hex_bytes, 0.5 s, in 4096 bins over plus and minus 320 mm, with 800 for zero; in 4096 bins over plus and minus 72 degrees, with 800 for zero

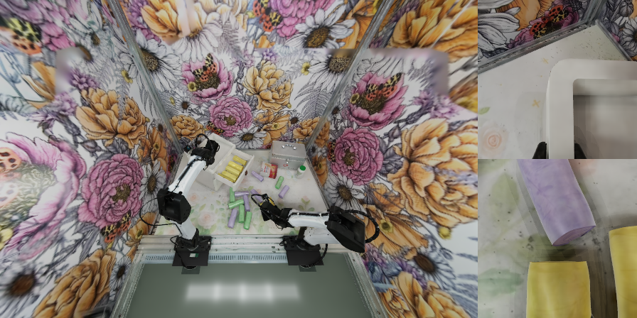R 180 886 318, -18 82 54, 95 -1 32, 26. L -257 638 515, -59 68 44, 50 -12 86, 17. Camera 901, 1 76 65, 100 -1 0

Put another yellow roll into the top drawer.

96C80D67986F80F796E5B800800800800800800F79
